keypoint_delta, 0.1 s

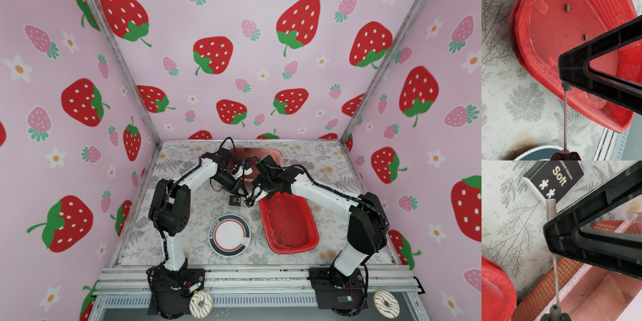R 71 736 451, -34 85 40, -65 -52 56, 6. L 20 745 418, 71 66 -25, 44 -69 -57, 4. Camera 878, 0 77 63, 100 0 0

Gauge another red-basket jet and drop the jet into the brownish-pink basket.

R505500506497498501503503497 L494501498498501497502495491
